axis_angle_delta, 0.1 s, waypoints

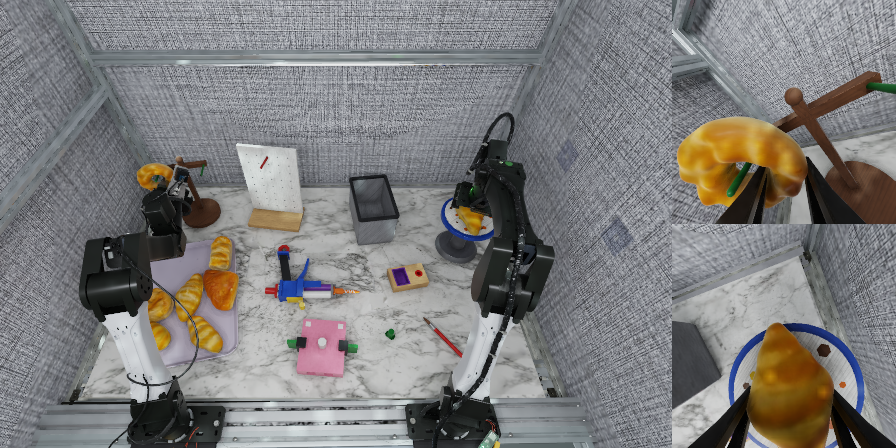R 491 -428 178, 42 -15 -90, -35 -94 0, 72. L 588 428 187, 96 28 -2, 22 -79 -58, 35. Camera -128 -44 878, 63 -1 -78, -1 -100 0

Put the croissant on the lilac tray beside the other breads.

right position: -0.4 0.1 0.4; rotation: 0.36 0.82 0.45 1.1; gripper: 3.1
left position: 0.4 0.0 -0.3; rotation: 0.91 -0.40 -0.05 0.4; gripper: 0.0
